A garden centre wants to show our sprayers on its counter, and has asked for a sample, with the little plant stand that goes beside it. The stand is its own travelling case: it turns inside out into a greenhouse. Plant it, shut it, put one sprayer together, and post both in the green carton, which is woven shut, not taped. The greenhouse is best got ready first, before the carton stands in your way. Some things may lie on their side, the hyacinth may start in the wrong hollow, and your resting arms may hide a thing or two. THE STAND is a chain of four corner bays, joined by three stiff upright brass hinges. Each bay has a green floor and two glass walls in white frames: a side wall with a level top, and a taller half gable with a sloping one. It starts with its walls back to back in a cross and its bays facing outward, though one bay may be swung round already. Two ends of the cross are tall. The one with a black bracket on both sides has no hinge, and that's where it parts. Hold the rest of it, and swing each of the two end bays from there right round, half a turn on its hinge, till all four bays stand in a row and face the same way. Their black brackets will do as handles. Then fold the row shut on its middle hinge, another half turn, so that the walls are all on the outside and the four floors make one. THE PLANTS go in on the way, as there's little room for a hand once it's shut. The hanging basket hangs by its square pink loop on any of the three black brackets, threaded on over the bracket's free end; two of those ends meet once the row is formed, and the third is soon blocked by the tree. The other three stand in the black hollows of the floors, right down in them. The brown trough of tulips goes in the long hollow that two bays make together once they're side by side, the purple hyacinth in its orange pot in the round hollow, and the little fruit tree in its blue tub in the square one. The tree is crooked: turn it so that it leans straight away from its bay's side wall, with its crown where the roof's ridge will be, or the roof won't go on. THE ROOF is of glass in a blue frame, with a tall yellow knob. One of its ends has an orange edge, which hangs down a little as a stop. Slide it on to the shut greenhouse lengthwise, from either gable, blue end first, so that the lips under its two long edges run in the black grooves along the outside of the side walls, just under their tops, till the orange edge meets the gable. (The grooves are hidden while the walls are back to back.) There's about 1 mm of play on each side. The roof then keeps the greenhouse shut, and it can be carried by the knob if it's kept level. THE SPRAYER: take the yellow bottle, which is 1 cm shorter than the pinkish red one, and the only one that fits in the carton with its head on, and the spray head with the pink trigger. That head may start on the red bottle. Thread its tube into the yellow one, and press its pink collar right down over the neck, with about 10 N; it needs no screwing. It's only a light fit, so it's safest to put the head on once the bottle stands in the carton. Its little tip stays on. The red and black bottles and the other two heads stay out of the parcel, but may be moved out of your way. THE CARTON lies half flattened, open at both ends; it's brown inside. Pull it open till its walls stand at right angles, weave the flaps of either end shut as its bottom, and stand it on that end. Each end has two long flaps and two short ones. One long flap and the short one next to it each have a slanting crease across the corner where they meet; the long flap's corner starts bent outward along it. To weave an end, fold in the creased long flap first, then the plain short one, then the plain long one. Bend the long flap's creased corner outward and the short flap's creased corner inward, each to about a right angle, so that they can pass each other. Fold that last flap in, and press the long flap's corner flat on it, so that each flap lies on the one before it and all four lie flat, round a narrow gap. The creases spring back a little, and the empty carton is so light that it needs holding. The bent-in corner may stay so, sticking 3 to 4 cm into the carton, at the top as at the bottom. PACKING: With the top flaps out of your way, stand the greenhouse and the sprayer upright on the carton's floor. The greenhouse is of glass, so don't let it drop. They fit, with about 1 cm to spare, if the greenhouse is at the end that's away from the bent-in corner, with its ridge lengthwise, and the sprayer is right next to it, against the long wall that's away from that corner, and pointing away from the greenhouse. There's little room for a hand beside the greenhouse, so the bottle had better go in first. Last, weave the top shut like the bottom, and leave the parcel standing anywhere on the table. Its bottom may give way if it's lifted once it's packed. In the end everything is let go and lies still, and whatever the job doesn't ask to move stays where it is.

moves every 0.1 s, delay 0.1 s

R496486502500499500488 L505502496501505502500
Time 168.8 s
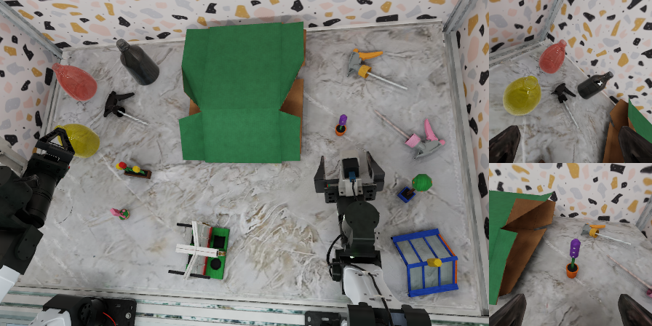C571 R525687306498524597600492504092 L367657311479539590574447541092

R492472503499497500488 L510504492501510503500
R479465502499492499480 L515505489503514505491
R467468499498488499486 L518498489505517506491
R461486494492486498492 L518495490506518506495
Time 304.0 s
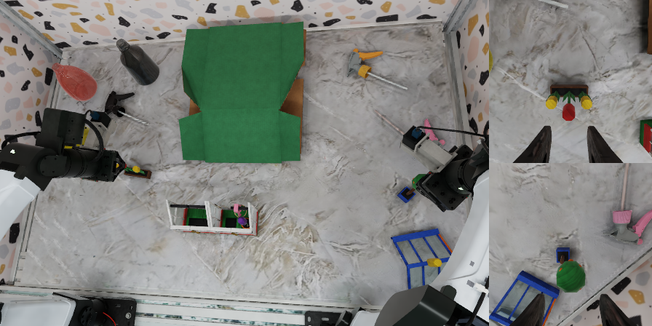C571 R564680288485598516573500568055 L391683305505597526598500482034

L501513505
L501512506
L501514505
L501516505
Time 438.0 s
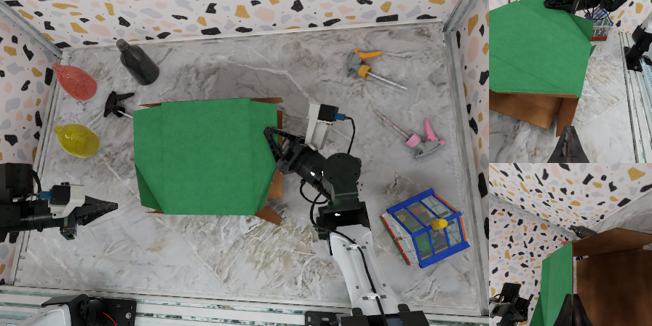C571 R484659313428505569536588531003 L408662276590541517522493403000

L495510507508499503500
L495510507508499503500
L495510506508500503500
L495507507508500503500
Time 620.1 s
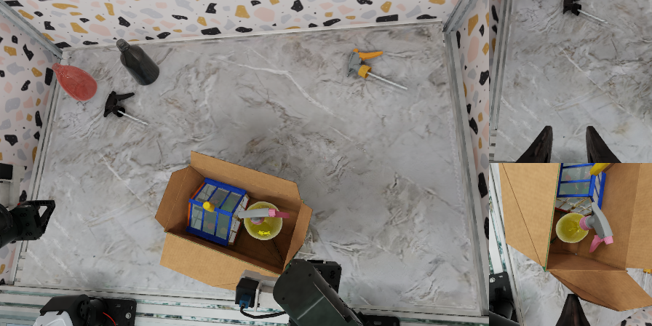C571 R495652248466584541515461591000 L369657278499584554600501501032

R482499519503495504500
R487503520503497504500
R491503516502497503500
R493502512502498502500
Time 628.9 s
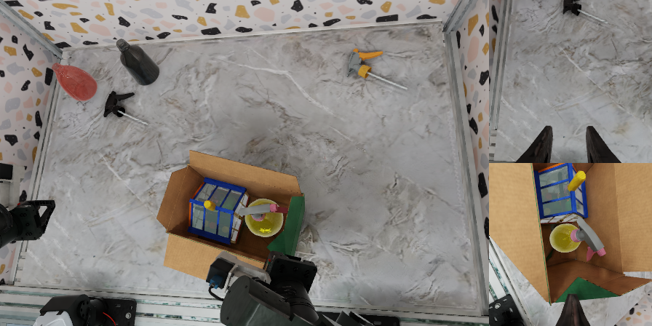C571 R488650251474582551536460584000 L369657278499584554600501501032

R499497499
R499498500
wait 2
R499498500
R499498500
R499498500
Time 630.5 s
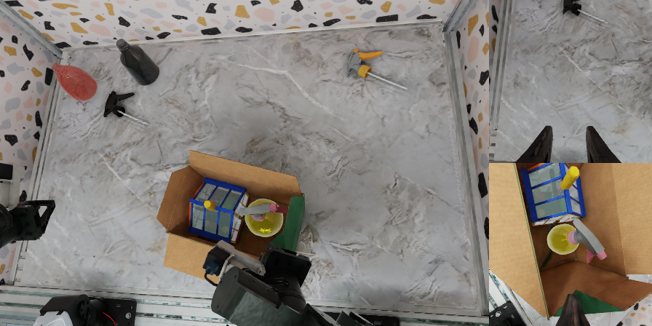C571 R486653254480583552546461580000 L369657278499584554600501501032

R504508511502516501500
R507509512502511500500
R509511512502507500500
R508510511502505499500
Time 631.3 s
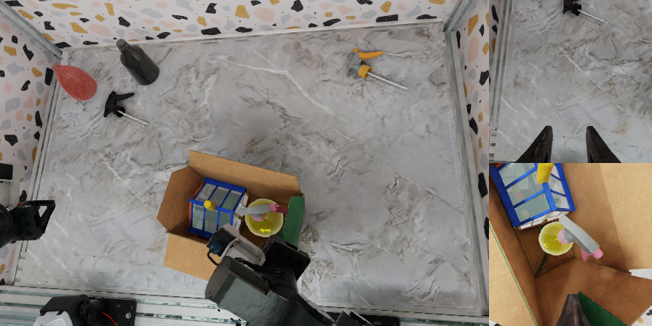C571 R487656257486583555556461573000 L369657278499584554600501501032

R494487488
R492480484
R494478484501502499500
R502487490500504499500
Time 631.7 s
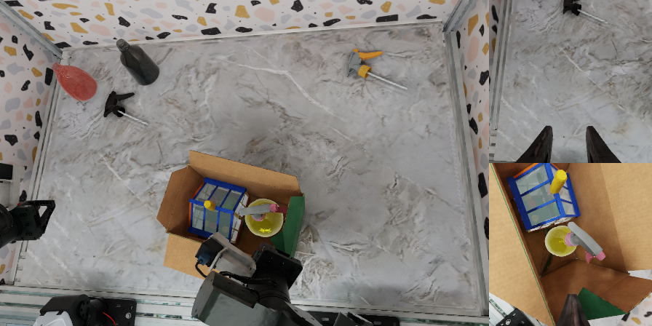C571 R483651253483582555553461575000 L369657278499584554600501501032

R507496496500505498500
R508502499500505497500
R505502500501503497500
R503501501501502498500
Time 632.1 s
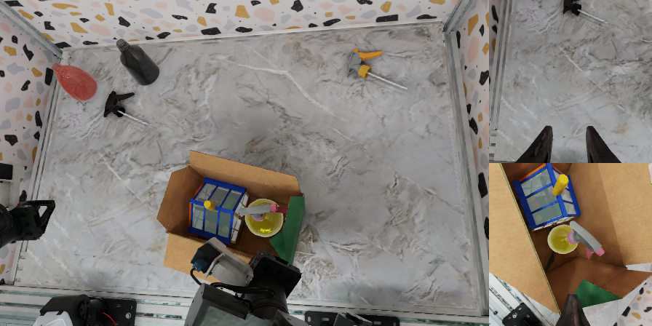C571 R484650252486583554555461574000 L369657278499584554600501501032

R502500501
R502500501
R502500501
R502500501
hold
R502500501
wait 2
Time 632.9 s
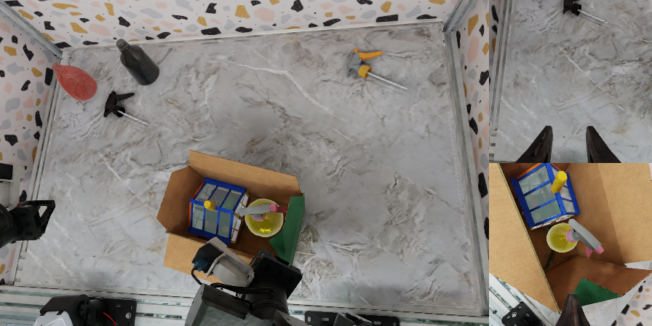C571 R484650252487583555555461573000 L369657278499584554600501501032

hold
hold
hold
hold
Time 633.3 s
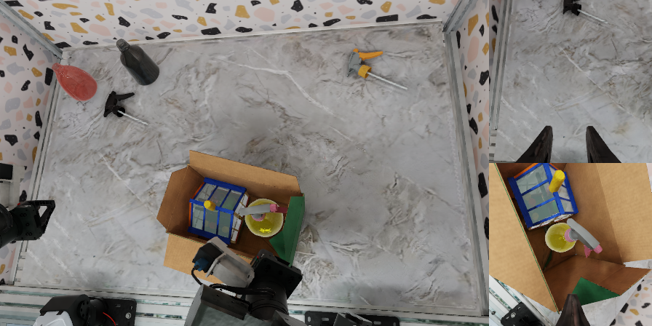C571 R484650252487582555556460573000 L369657278499584554600501501032

R501499507500499495500
R502498515500498490500
R503496524501495484500
R505495530501493479500
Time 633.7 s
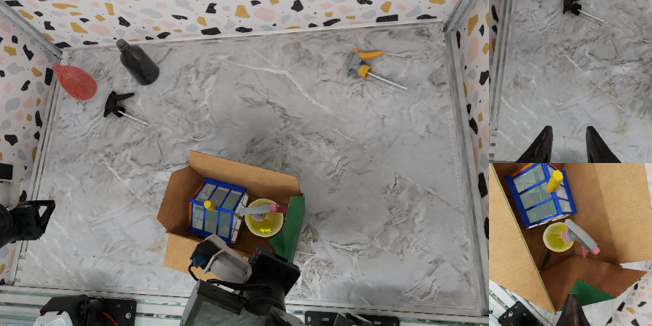C571 R484649254491583555554458573000 L369657278499584554600501501032

R505496532500491475500
R507494532500489474500
R509500532500489475500
R511506533500490476500
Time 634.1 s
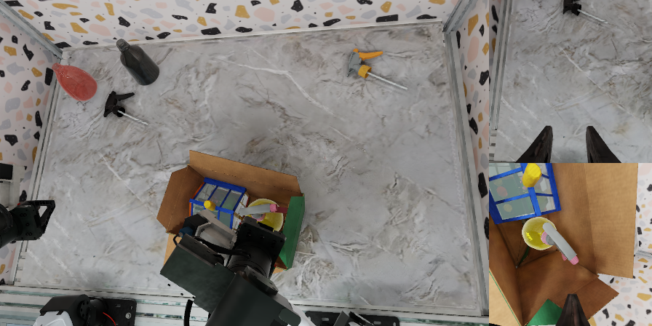C571 R485648266509584554537447576000 L369657278499584554600501501032

R518511526499492483500
R521512520500494490500
R528504508500495496500
R533495499500495498500
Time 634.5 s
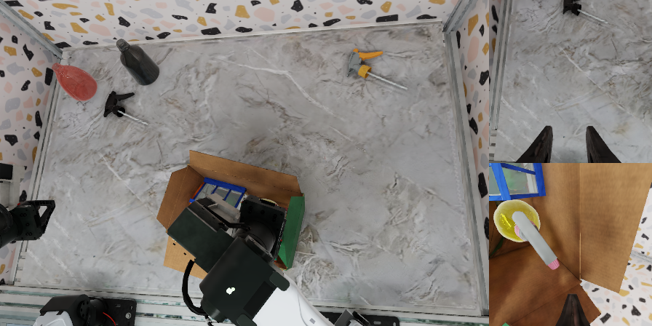C571 R491652273519583553527444578000 L369657278499584554600501501032

R533492494501496500500
R532497492499496499500
R520505493497496498500
R509507496496496498500
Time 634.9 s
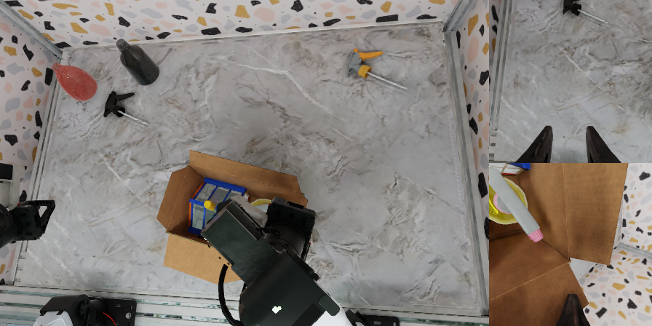C571 R500648271518581556527441576000 L369657278499584554600501501032

R488509491498495498500
R474511484500494499500
R476511485501495499500
R476511485502498498500
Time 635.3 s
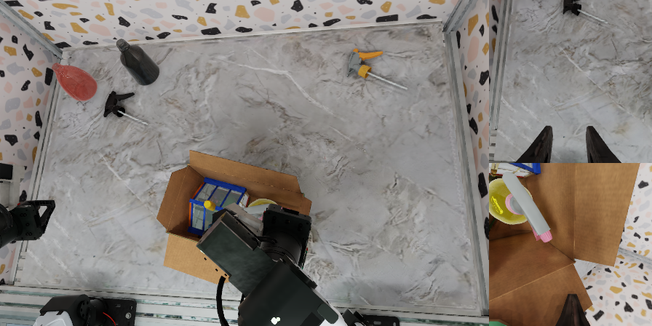C571 R494649268513580558519440578000 L369657278499584554600501501032

R476510485503501498500
R474509485504500498500
R471508484505500499500
R472505484506501500500
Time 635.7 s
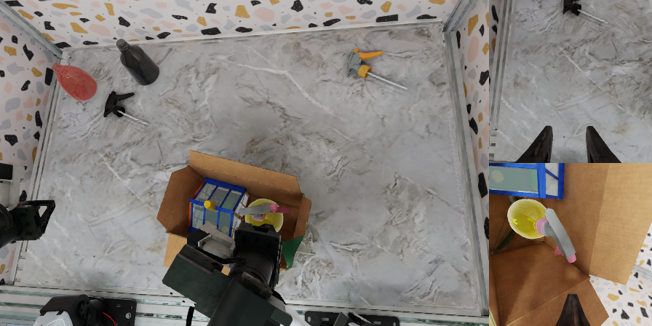C571 R484652263513578561515437576000 L369657278499584554600501501032

R473503485506501500500
R471502486506501500500
R470501486507501501500
R473501487506501500500
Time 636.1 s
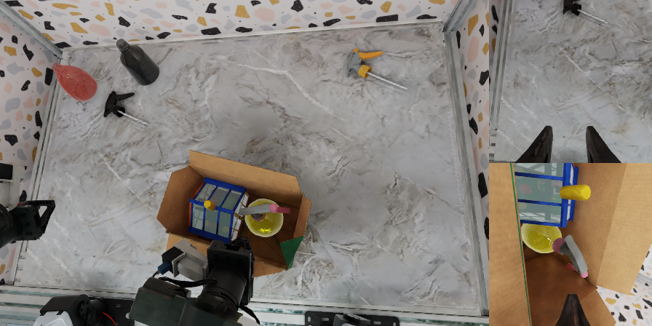C571 R472653258510574566512433573000 L369657278499584554600501501032

R472502486506500500500
R471501486507500500500
R472501487507499499500
R471502486507499499500
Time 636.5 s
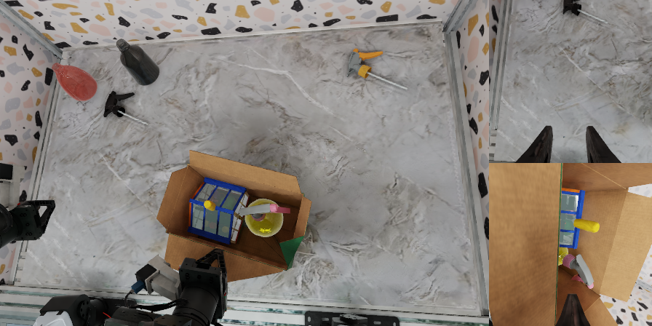C571 R462655253508571570510430571000 L369657278499584554600501501032

R470502486507499499500
R473501487507499499500
R473504486507499498500
R473506485507499497500
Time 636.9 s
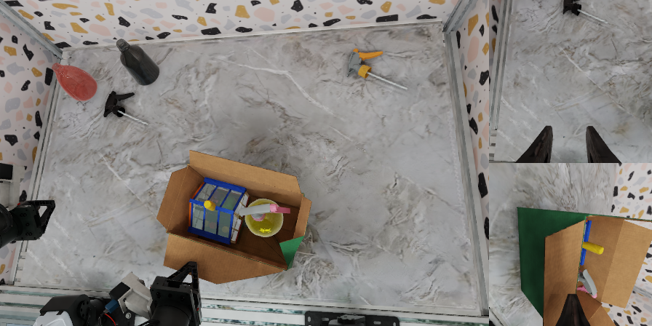C571 R450656248505567574508426567000 L369657278499584554600501501032

R476506486506499497500
R487519493506499497500
R499530500506498497500
R504526504505499498500
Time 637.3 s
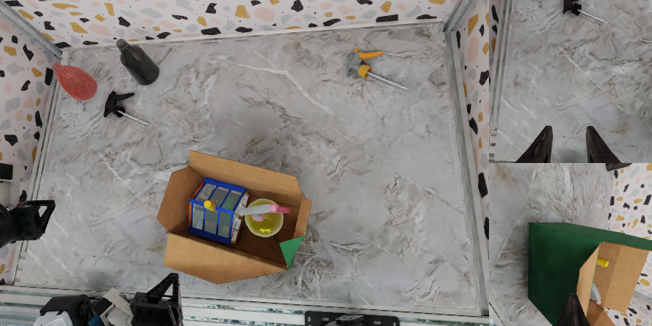C571 R442662243505563578504422563000 L369657278499584554600501501032

R509518513505498500500
R513507522506497502500
R514488521505498501500
R508469517504498501500
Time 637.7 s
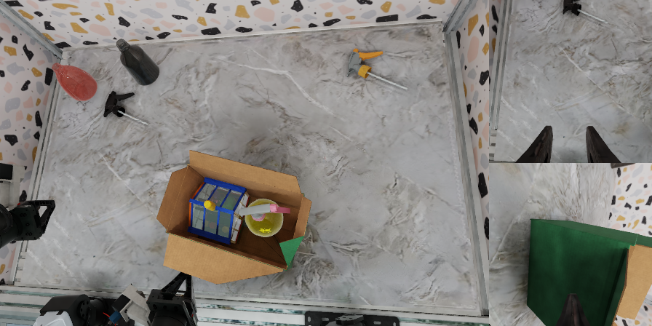C571 R445669245505560579501420560000 L369657278499584554600501501032

R502461514503494502500
R505462514503490500500
R509468517503484498500
R508474518503479497500
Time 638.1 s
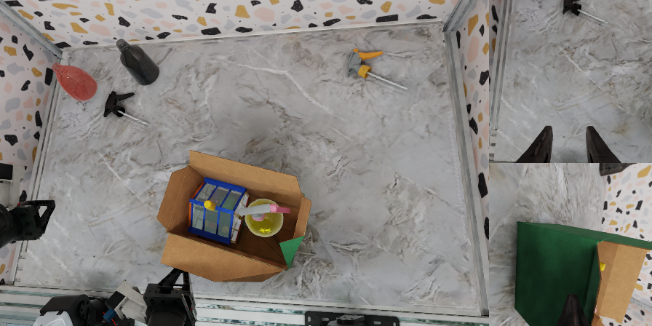C571 R446658249496559580501420559000 L369657278499584554600501501032

R507481522503480496500
R503484524502483496500
R501491530501488497500
R503497535501492497500
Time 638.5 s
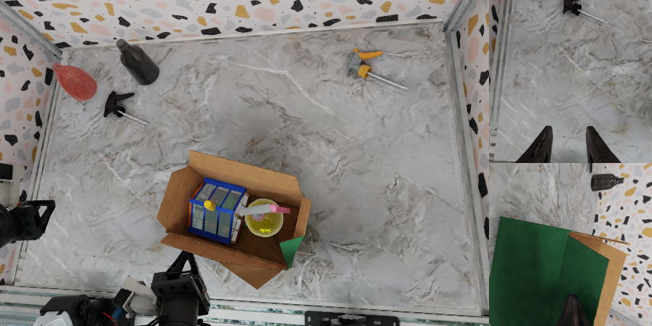C571 R449653255486558580492419557000 L369657278499584554600501501032

R505508537501494498500
R505515536501495499500
R502522527501495500500
R500525519501496500500
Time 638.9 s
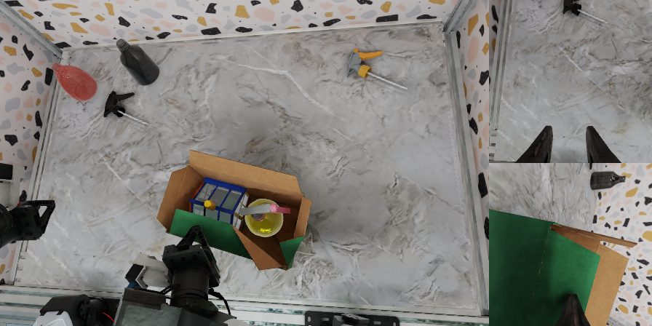C571 R453656267485558580488418557000 L369657278499584554600501501032

R497519510500496500500
R496512505499496501500
R497505503499497501500
R498494502498497501500
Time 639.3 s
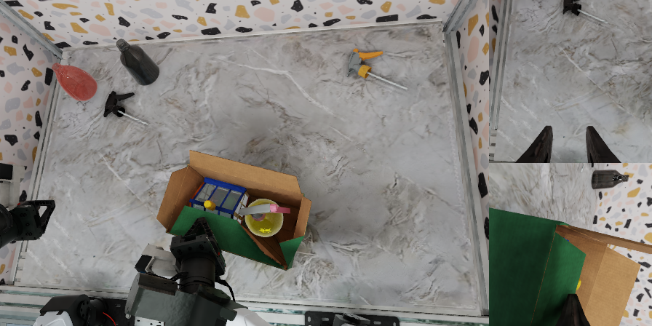C571 R453660269484557581487418555000 L369657278499584554600501501032

R499483501
R500474501
R500469501
R502481501
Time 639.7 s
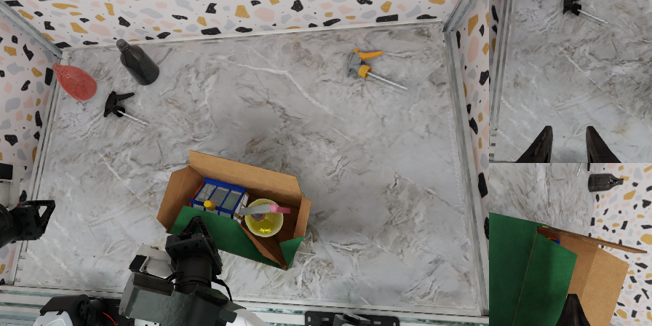C571 R452655269482557581488418555000 L369657278499584554600501501032

R504493501
R504501501498499497500
R502502501
hold
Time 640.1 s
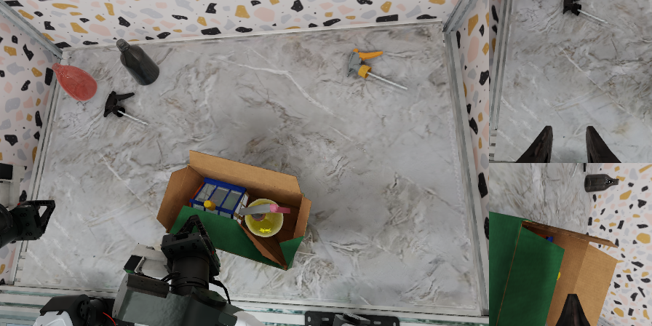C571 R453651269483557580487418556000 L369657278499584554600501501032

hold
R499499502
R499499502
R499499502
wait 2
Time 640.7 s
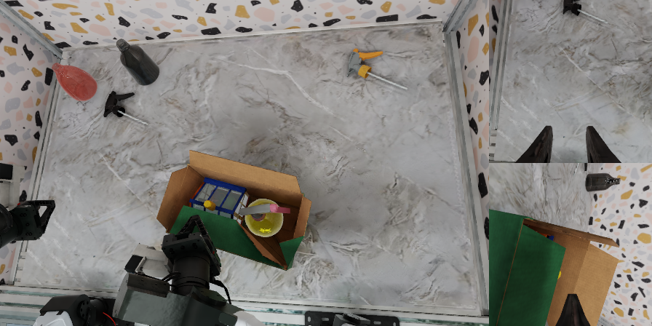C571 R453651269483557580487418556000 L369657278499584554600501501032

hold
hold
hold
hold
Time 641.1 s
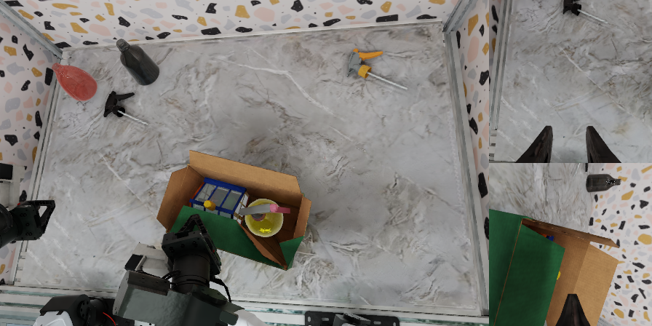C571 R453651269482558579486419556000 L369657278499584554600501501032

hold
R500486500
R500472500
R500455500
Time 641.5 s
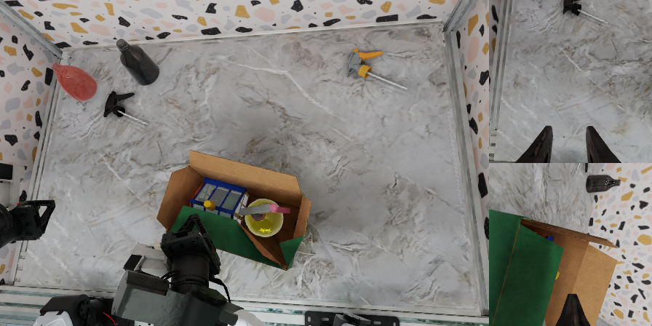C571 R452649269482558579487418556000 L369657278499584554600501501032

R502449499
R493474505493500494500
R483502511487500491500
R481523512485500489500
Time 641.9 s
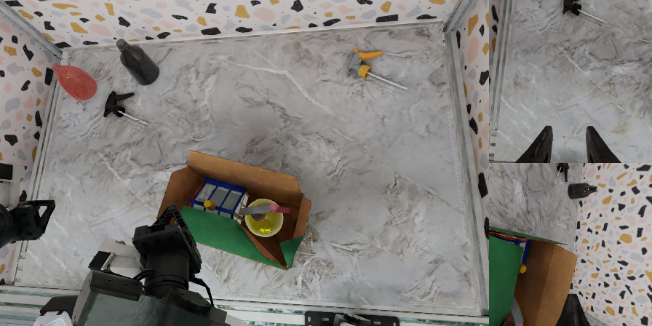C571 R448631271479557580492418556000 L369657278499584554600501501032

R477534510483499489500
R476531508482498491500
R476524508483499495500
R475527510483499495500
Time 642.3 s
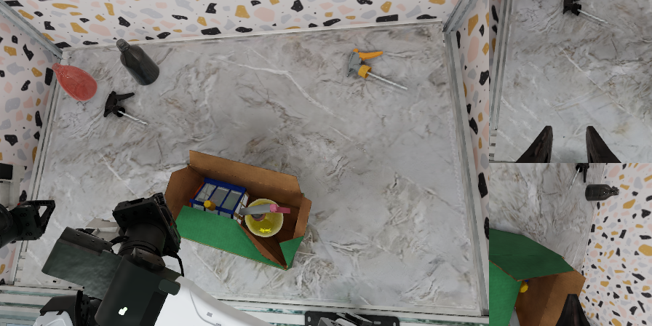C571 R438638279484571569485429569000 L369657278499584554600501501032

R476532510483499494500
R479530509485500494500
R493534508489500494500
R507535506492500495500
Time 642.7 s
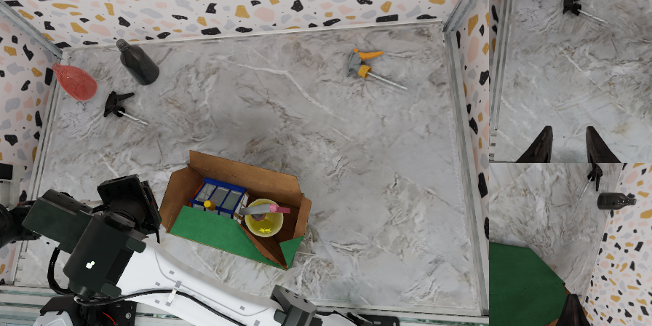C571 R429645285485579559483439577000 L369657278499584554600501501032

R524524499495500496500
R530504495
R534490490501499504500
R536489489502499505500
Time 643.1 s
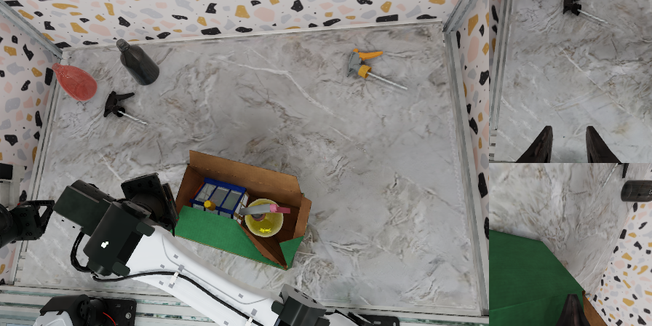C571 R438654284491583555480445581000 L369657278499584554600501501032

R534504490501499504500
R530518492
R520526494
R513528495
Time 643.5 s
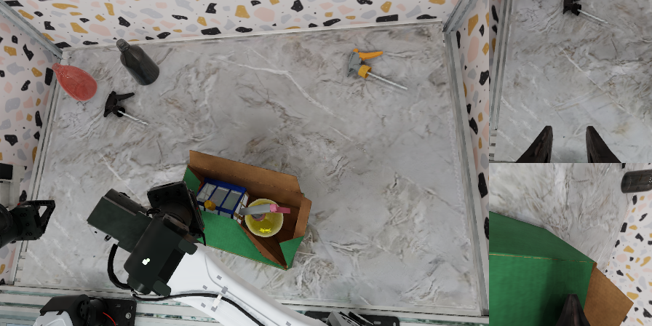C571 R449657281489582555482443580000 L369657278499584554600501501032

R506518497
R503511498
R504491499
R507477499
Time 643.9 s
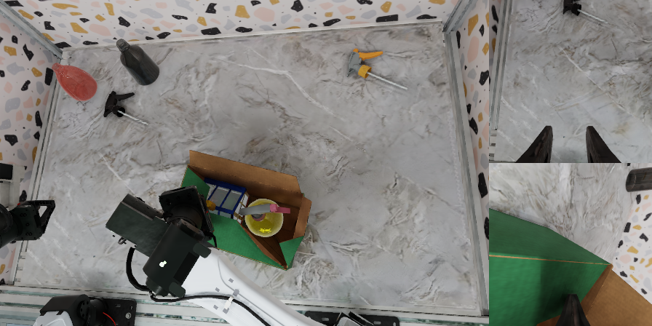C571 R449660281487582556482442580000 L369657278499584554600501501032

R518470504495501503500
R529472508491503505500
R536485508488504504500
R539486504486503504500
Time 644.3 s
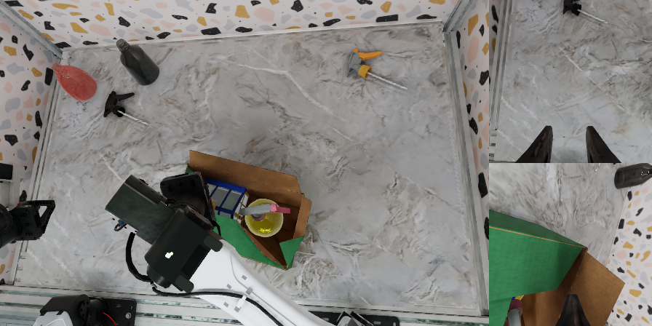C571 R454651285485582555489443582000 L369657278499584554600501501032

R536481501486501507500
R533480500487500508500
R534480500486500509500
R534481499485500509500
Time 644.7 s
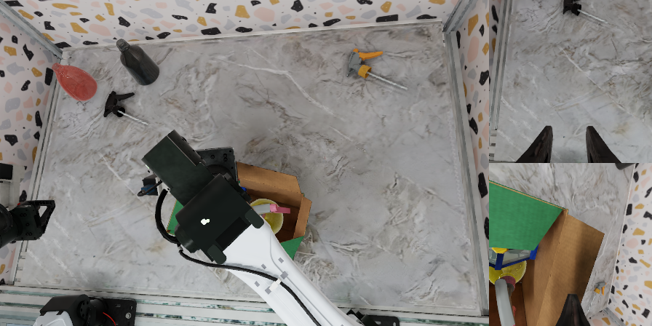C571 R467645291483587547499452588000 L369657278499584554600501501032

R531483498485500509500
R526496502484500508500
R520512504482499507500
R505531505485497504500
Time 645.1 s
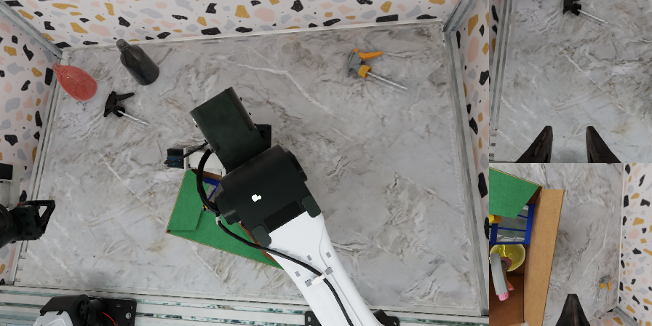C571 R479637295475588542509459591000 L369657278499584554600501501032

R491541503489496503500
R482540500493495502500
R479531495497496502500
R477520492500497503500
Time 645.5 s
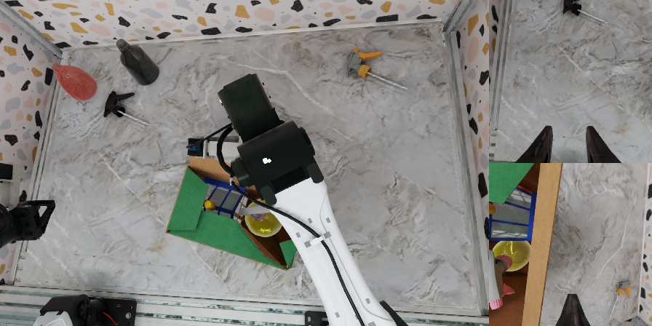C571 R480648298475592531510471595000 L369657278499584554600501501032

R479509478501498503500
R484496467501499503500
R488492459501501503500
R489498455
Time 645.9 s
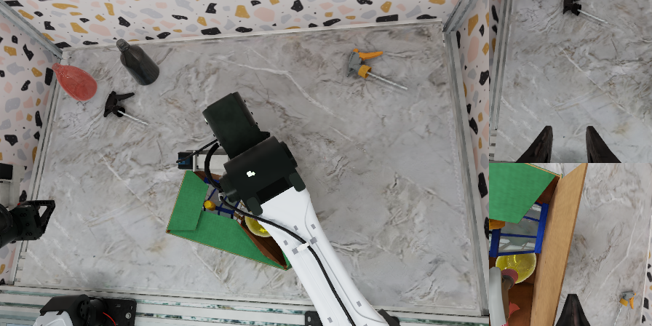C571 R474650292472591532506468595000 L369657278499584554600501501032

R492514457498502501500
R493525461497502500500
R495531471497503500500
R496532479497503500500
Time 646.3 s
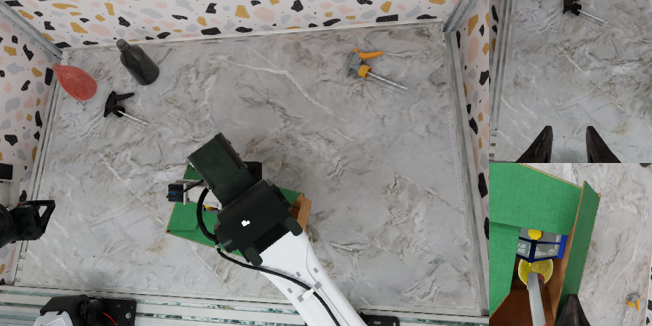C571 R471654282471590532506468594000 L369657278499584554600501501032

R498524486497503500500
R499516489497502500500
R500510491497501500500
R500499491497501499500
